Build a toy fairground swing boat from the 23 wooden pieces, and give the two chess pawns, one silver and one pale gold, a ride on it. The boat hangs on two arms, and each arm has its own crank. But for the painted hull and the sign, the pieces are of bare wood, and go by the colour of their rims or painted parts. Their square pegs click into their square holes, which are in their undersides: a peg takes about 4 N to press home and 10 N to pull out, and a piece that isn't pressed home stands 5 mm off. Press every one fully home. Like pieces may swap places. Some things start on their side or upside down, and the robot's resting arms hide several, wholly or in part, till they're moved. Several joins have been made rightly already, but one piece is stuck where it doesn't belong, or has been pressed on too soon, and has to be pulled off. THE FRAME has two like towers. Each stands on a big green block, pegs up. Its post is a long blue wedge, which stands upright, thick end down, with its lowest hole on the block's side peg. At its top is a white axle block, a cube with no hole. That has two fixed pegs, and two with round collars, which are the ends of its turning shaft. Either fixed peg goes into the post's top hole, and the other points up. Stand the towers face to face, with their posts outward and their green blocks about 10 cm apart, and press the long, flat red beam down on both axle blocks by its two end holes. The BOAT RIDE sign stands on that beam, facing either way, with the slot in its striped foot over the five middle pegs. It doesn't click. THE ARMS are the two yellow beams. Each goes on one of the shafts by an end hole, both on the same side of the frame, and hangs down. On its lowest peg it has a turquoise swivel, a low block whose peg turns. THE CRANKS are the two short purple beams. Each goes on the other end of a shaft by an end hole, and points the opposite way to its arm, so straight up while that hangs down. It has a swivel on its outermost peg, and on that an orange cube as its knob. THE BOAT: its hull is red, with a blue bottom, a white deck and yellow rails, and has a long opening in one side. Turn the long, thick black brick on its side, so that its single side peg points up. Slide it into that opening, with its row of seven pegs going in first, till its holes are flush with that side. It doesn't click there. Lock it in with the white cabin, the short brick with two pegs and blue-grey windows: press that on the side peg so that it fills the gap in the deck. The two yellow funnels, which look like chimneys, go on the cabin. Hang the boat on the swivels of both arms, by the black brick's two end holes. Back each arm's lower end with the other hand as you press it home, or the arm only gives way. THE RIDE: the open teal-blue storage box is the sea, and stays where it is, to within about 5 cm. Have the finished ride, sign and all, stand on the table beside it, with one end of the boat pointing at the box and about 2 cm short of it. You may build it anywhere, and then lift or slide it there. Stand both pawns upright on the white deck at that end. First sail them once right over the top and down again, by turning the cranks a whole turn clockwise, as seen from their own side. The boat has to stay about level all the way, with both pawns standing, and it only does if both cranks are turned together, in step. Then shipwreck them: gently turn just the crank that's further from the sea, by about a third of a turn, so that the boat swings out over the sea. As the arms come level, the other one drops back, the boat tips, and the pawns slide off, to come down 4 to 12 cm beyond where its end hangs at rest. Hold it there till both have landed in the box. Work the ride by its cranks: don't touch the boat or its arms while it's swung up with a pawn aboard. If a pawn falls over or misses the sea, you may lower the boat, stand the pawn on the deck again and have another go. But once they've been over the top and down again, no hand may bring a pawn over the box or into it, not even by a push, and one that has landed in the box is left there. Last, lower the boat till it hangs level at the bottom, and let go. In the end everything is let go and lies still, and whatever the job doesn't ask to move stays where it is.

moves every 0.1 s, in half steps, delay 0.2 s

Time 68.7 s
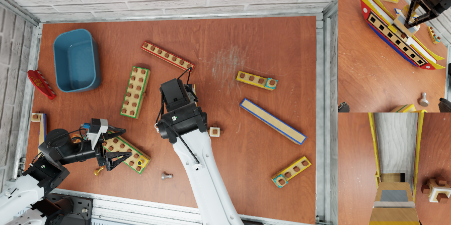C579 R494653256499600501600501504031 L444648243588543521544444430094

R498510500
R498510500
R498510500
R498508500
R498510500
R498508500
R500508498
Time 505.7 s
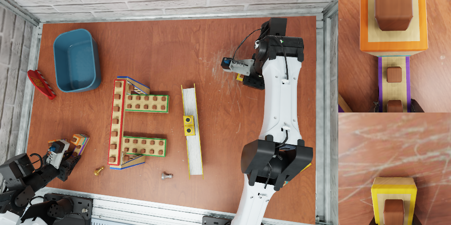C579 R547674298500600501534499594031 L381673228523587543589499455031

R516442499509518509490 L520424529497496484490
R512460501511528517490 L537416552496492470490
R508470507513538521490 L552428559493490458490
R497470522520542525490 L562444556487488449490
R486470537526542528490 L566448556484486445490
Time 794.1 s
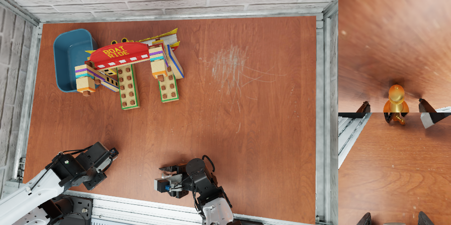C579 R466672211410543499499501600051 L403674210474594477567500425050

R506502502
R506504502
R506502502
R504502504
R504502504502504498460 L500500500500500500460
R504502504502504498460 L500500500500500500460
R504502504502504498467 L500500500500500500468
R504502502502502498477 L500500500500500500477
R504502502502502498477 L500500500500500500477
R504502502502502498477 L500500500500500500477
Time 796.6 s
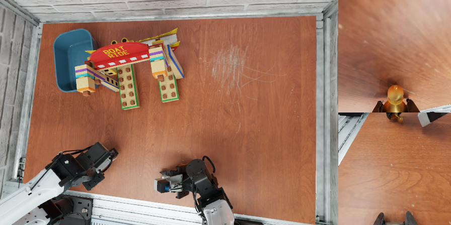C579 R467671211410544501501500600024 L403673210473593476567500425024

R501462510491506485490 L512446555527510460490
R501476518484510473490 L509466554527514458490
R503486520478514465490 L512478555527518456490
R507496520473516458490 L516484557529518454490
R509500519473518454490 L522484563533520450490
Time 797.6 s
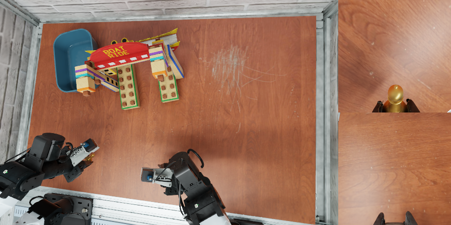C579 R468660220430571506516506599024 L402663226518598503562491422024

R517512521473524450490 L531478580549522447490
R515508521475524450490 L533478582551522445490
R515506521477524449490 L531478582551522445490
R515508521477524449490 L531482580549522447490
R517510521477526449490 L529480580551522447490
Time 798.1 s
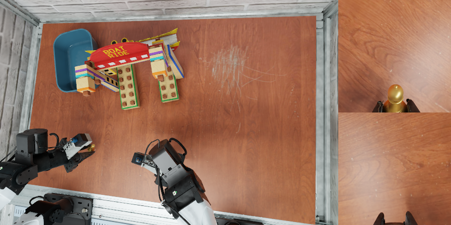C579 R469660226455589503530512594024 L404665235545587518555488417024

R517512519477526449490 L529478582555520446490
R517512517477524449490 L525478581557520446490
R519514517477524449490 L523476575555518450490
R519514517479524449490 L521472573553518454490
R521516515479524449490 L518470561550516463490
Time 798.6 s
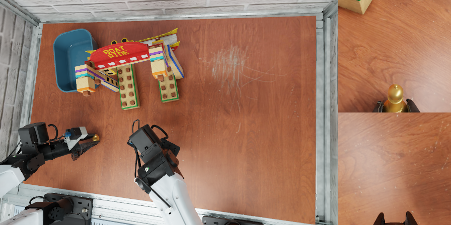C579 R471662232483598496546511588024 L406669245569567527547486413024

R521516511479524447490 L513474551544514469490
R521516509479522451490 L511476541539510477490
R520514505479520455490 L506480534533508484490
R520512499481518461490 L506482526527506488490
R518512495484514465490 L503484520521506491490
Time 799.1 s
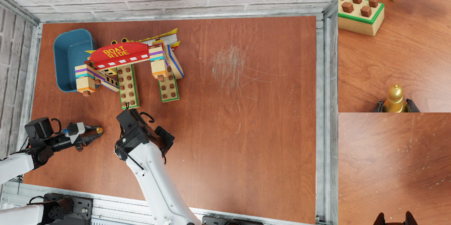C579 R472665239508599487559506581024 L408671252581549533542491409024

R515514491488512473490 L503484516518504493490
R513516489489508479490 L501484514516504493490
R509516489491506483490 L501482514516504493490
R503516492493504486490 L501484512514504493490
R502516494493504490490 L501484512512504495490
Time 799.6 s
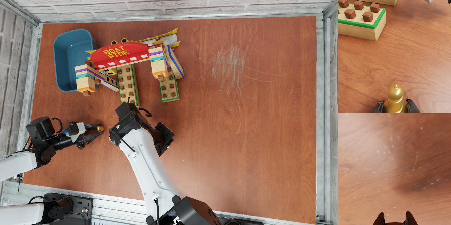C579 R474668240522596480565501576024 L408672253582545534540495409024

R501514492495504492490 L501484510512504495490
R499512492495502492490 L501482512512504495490
R499512492495502492490 L501484512512504495490
R499514492495502492490 L501484512512504495490
R499514492496502494490 L501484512512504495490
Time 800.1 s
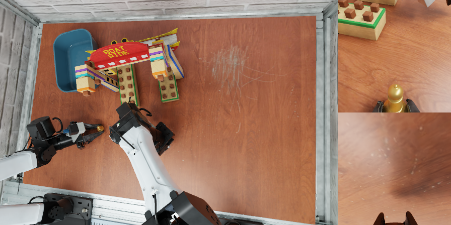C579 R474669240524595479566500576024 L408672253583545534540495409024

R499512492496502494490 L501482512512504495490
R497512492496502494490 L501482512514504495490
R497512492496502494490 L501484512512502497490
R499512492496502494490 L501484512512502497490
R499510492496502494490 L501486510510502497490
R499510492496502494490 L501486510510502497490
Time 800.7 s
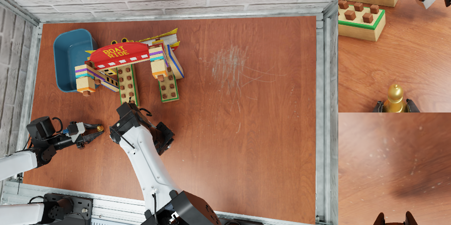C579 R474670240524595479566500575024 L408672254583544534540496408024

R499512492496502494490 L501486510510502497490
R499512492496502494490 L501486510510502497490
R497510492496502494490 L501486510510502497490
R497510492496502494490 L501486508508502497490
R497512492496502494490 L501486508508502497490
R499512492496502494490 L501488508508502497490
R499510492496502494490 L501488508508502497490
R497512492496502494490 L501488508508502497490
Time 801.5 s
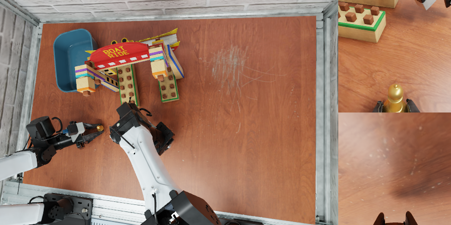C579 R474670240524595479566500575024 L408672254583543534540496408024

R497512492496502494490 L501490508508502497490
R499510492496502494490 L499490508508502497490
R499510492496500494490 L499490508506500498490
R497510492496500494490 L499492508506500500490
R497512492496500494490 L501492508506502500490
R499512492496502494490 L500492506506502500490
R499512492496502494490 L500492506
R499512492496502494490 L500492506
R497510492496500494490 L500492506
R497512492496500494490 L500492506
R500510494496500494490 L500492506
R500506496 L500492506
R500504496 L500492506
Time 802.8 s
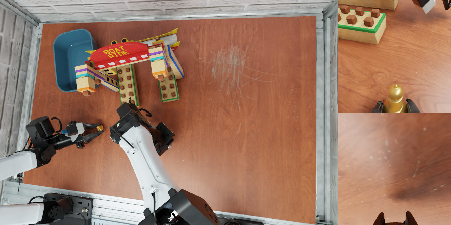C579 R474670240524595478566500575024 L408671254584542534539497408024

R500504496 L500494506
R500504496 L498494506
R500502496 L498496506
R500502496 L498496504
R500502496 L500496504
R500500496 L500498502
R498500496
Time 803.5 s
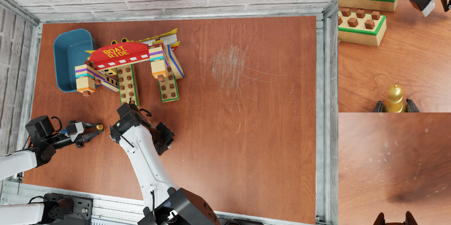C579 R474671240525594478566500575024 L408670255584542535538499408024

R498504496 L500502502
R500508496 L498506502
R500512496 L500510502
R500516496 L500516500
R500518498 L500516500
R498518498 L500514500
R500516496 L500510498
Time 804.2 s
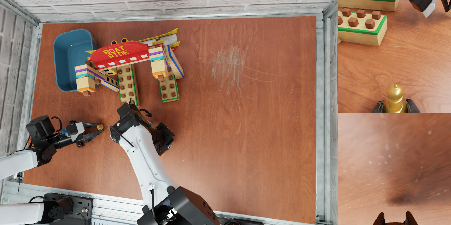C579 R474672240526594478566500575024 L408671255584541535538500408024

R500514496 L500510498
R500512496 L500510498
R502512494 L500510496
R502512494 L500508496
R502512494 L500506496
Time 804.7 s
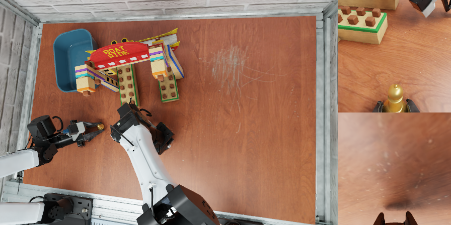C579 R474673240525594478566500575024 L408672255584541535538500408024

R502512494 L500506496
R502512494 L500506496
R502512494 L500508496
R502512494 L500508496
R502510494 L500506496
R502510494 L500506496
R502506496 L500506496
R502504496 L500506496
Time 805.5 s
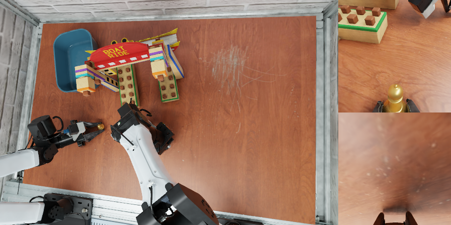C579 R474674240526594478566500575024 L408673255584541535538500408024

R502504496 L500506496
R504504496 L500506496
R502502496 L500504496
R504502496 L500502496
R502502496
R502502496
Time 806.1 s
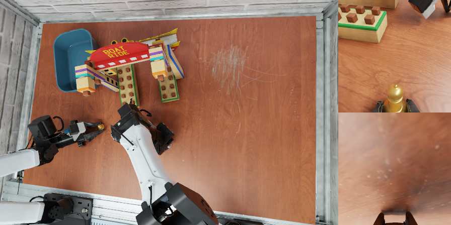C579 R474674240526594478566500575024 L408673255584541535538500408024

R502502496
R502502496
R502502496
R502502498
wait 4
R502502498498500500521 L500500500500500500519
R502502498498500500521 L500500500500500500519
R502502498500500500519 L500500500500500500517
hold
hold
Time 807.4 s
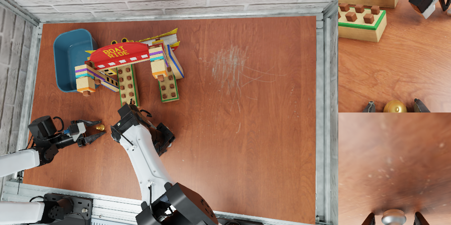C579 R474674239526594477566500575043 L408673255584541535539500408041

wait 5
R498488502 L500498500
R494476506 L500496500498500502500
R487448513 L498494500498500504500
R479422519 L498490500496500506500
R481428517 L498490502498498506500
R493432514508506505500 L496488506501498510500
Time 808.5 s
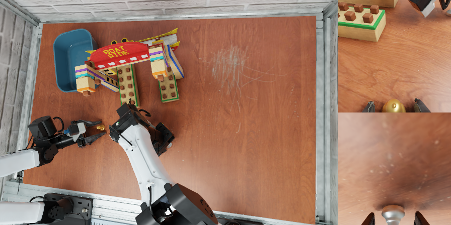C579 R473672240526594478566499575044 L408673254584542534538498408041

R507438510515510509500 L495488508501498512500
R509430519527512518500 L495488508499498514500
R508416534542516527500 L495488508499500514500
R503408548552518533500 L495488510499500514500
R500410558556518534500 L495486510501500516500
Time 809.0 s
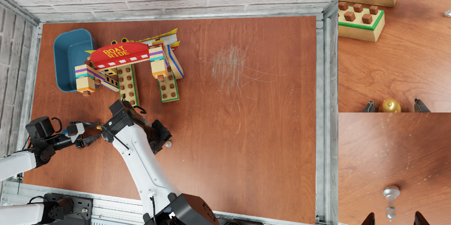C579 R472664242523596482568497573044 L408671253583545534539497408041

R498420564556520534500 L495486508501500516500
R498424564554520535500 L497486508501500516500
R498422564556520534500 L497488508501500514500
R498416566556520536500 L499488508501502514500
R496412566559520538500 L499490510501502512500
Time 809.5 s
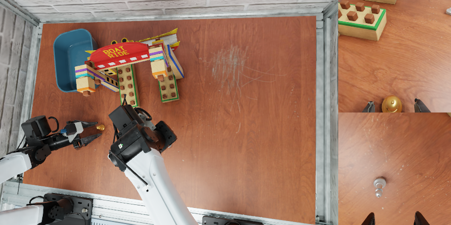C579 R474652247507600507575490565044 L407669253580550533540497408041

R494408569561520538500 L499490510503502512500
R496406568561520538500 L499490510503502510500
R497404570563520538500 L501490510503502508500
R497400572563520538500 L501490512505502508500
R499396572563520538500 L501490512507502508500
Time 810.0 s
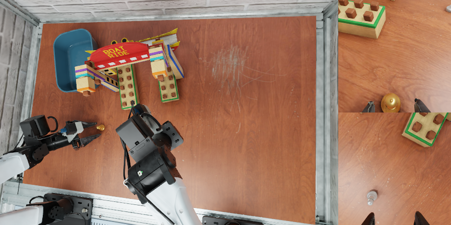C579 R476643252493594533583487554044 L406669253579553532540496408041

R497390572565520540500 L501490512507502508500
R499388572565520540500 L501490514507502508500
R501384570567522540500 L501490514507502508500
R502378570567522542500 L501490514506502506500
R504374568567522542500 L501490514508502505500
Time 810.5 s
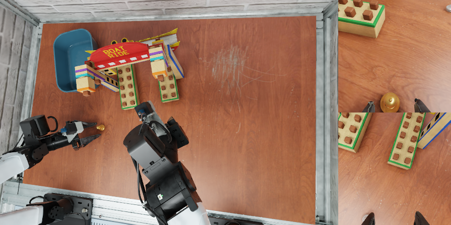C579 R477635258485582555589487544044 L406669253578554531540495408041

R506370568569522544500 L501490514508502505500
R508366568569522544500 L501490514508500505500
R508366562569520542500 L501490514508500505500
R507374552558516536500 L501490514508502505500
R509376546554516535500 L501490512506502506500
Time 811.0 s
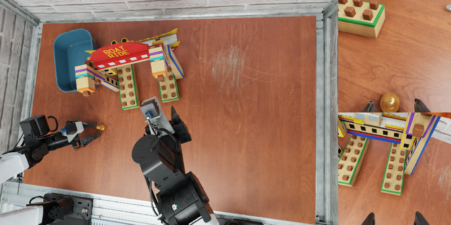C579 R479626267480559578595492530044 L406669253578554531540495408041

R511380539550514533500 L501490512506502506500
R512388533546514529500 L501490512506500506500
R514394527544512527500 L501490512506500506500
R514398525542512525500 L501490512506500506500
R513402521538510526500 L501490512506502506500
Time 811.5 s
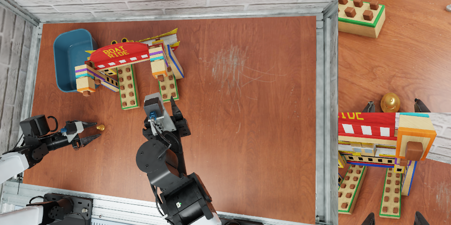C579 R479619272480542589597497523044 L406669253578554531540495408041

R513404521536510524500 L501492512506502506500
R513406519536508524500 L501492512506500506500
R515414517533508522500 L501492512506500506500
R515420515529508520500 L501492512506500506500
R513424513527508518500 L501492512506502506500
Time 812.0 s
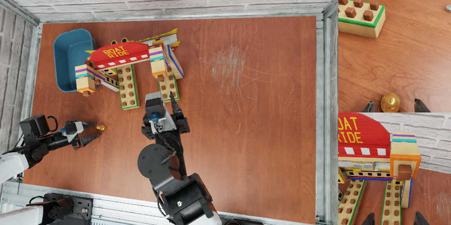C579 R479615274480531593598501520044 L406668253578554531540496408041

R513424511525506516500 L501492512506502506500
R513430511523506515500 L501492512506500506500
R513434509523506515500 L501492512506500506500
R513436509521506515500 L501492512506500506500
R511438509521504515500 L501492512506500504500
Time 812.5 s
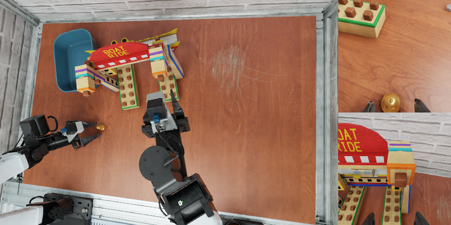C579 R479612275481527594598503519044 L406668253578554531540496408041

R510440507519504513500 L501492510504500504500
R510440507519504513500 L501492510
R510440507519504513500 L501492510
R510440507519504513500 L501492510
R510442507519504513500 L501492510
R510440507519504513500 L501494508
R510440507519504513500 L500496506
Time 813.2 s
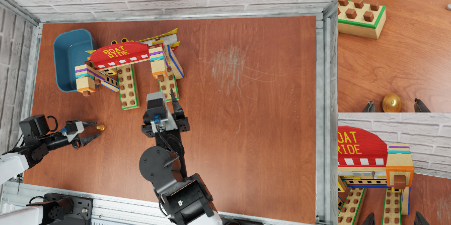C579 R480612275481526595598503519044 L406668253577555532539498408041

R510440507519504513500
R510440507519504513500
R510440507519504513500
R510444505517504511500
R508450503515502509500
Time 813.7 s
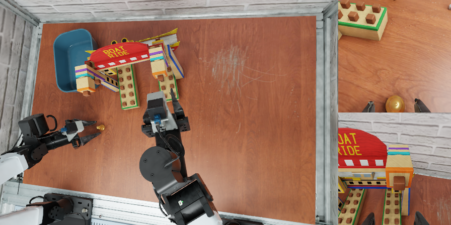C579 R480611276481525595598504518044 L407667254577555533539499408041

R504460502512502507500
R502470502508500505500
R500476500506500504500
R500478500506500504500
R500480500506500504500
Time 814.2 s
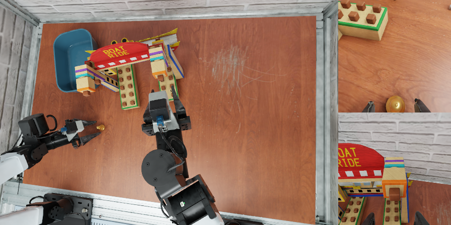C579 R481607276482520596598506517044 L407667254577555533540499408041

R500480500506500504500
R500480500
R500482500
R500484500
R500484500
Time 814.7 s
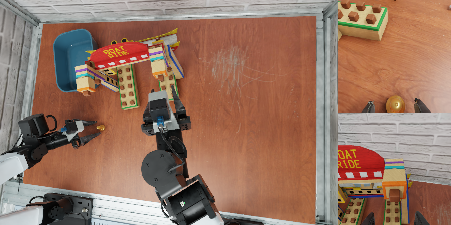C579 R481607276482519597598506517044 L407667254577555533540499408041

R500484500
R500484500 L500500500500500500460
R500484500 L500500500500500500460
R500486500 L500500500500500500480
R500486500 L500500500500500500489
R500488498 L500500500500502500489
R500488498 L500500500500500500489
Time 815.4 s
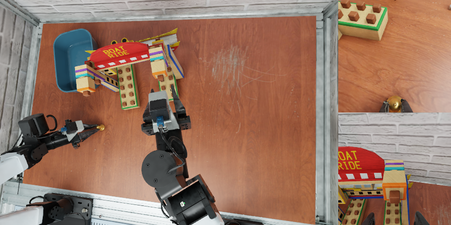C579 R481606276482518597598507517044 L407667254577555533540499408012

R500490498
R500490500
R500492500
R500492500
R500492500
R500492500
R500492500
R500492500
R500494500
R500494500
R500496500
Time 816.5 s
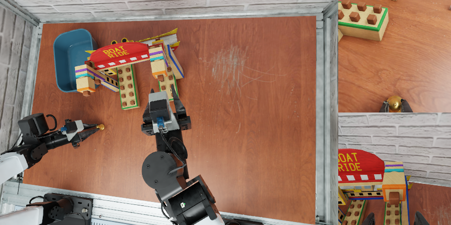C579 R481605276482517597598507517044 L406667255577555533540499408012

R500496500
L500502496
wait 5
L500486500
L500472500
L487446511
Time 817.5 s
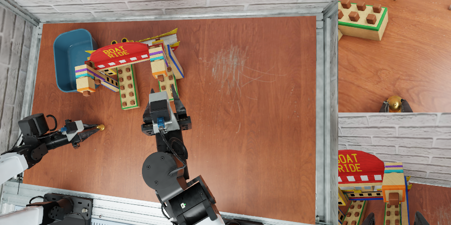C579 R481605276482517597598507517044 L407667254577555533540499408012

L475426524
L461414551
L450410565498502498490
L454416571494504496490
L464424570490506495490
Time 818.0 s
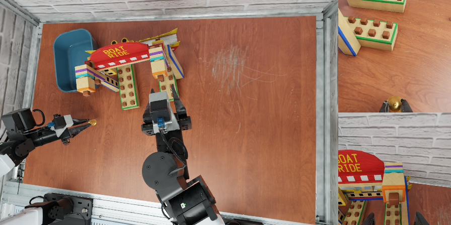C579 R481605276482517597598507517044 L404657259576555535540502408012

L478434570486508493490
L485434573486506493490
L495434580488506493490
L503434584488504493490
L519448575488504493490
